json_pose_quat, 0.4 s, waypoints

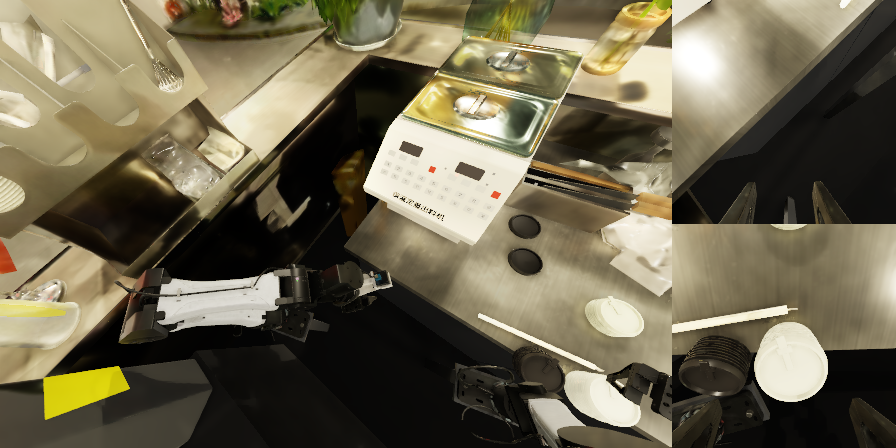R 90 -489 139, 9 -4 -100, -33 -94 0, 94. L 144 49 107, 30 -55 -78, -89 -45 -3, 42. Camera 34 15 729, 40 27 -88, 30 -94 -15
{"right": {"position": [0.090, -0.489, 0.139], "rotation": [0.010, 0.985, -0.166, 0.048], "gripper": 0.094}, "left": {"position": [0.144, 0.049, 0.107], "rotation": [0.164, 0.798, -0.500, 0.292], "gripper": 0.042}}

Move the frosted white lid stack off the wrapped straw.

{"right": {"position": [0.085, -0.485, 0.132], "rotation": [0.004, 0.986, -0.163, 0.041], "gripper": 0.095}, "left": {"position": [0.140, 0.049, 0.129], "rotation": [0.193, 0.786, -0.495, 0.315]}}
